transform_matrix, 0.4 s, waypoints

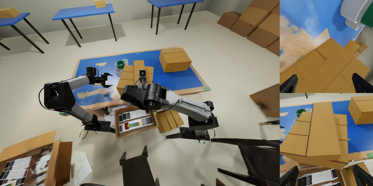R 208 26 323, 85 12 -51, 11 -99 -3, 94. L 411 349 124, 53 -57 -63, 75 -3 66, 94. Camera -84 3 717, 52 7 -85, 8 -100 -3
right matrix: 0.509 0.114 0.853 0.208 0.028 -0.993 0.116 0.026 0.860 -0.035 -0.509 0.323; gripper: 0.094
left matrix: 0.397 0.749 0.530 0.411 0.821 -0.032 -0.569 0.349 -0.409 0.662 -0.628 0.124; gripper: 0.094

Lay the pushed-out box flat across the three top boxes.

right matrix: 0.478 0.089 0.874 0.214 0.056 -0.996 0.071 0.024 0.877 0.015 -0.481 0.319; gripper: 0.095
left matrix: 0.399 0.749 0.529 0.411 0.820 -0.033 -0.571 0.349 -0.410 0.662 -0.628 0.124; gripper: 0.095
